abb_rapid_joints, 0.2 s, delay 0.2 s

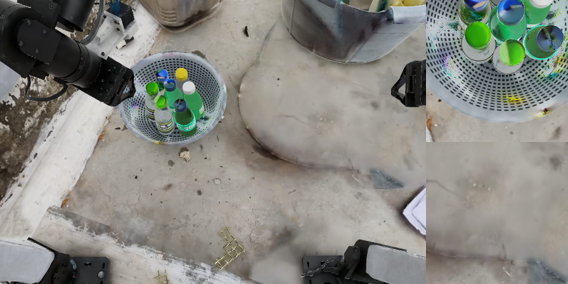R joints -13 78 97 -84 -6 -11, 275 -354 305, 44 0 -90, -1 -100 -1, 61. L joints -24 89 100 -77 4 7, 309 160 274, 34 -22 -91, -53 -85 1, 59. Camera -19 -6 742, 41 -1 -91, -1 -100 1
T_ROB_R: MoveAbsJ [-12.9,77.6,97.0,-84.3,-5.7,-11.0], vmax, fine, tool0;
T_ROB_R: g_MoveTo 61.2;
T_ROB_L: MoveAbsJ [-23.8,89.0,99.9,-77.3,3.9,6.9], vmax, fine, tool0;
T_ROB_L: g_MoveTo 58.6;

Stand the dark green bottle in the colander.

T_ROB_R: g_MoveTo 60.7;
T_ROB_L: MoveAbsJ [-20.8,83.4,98.7,-79.4,-2.6,-3.4], vmax, fine, tool0;
T_ROB_L: g_MoveTo 59.8;
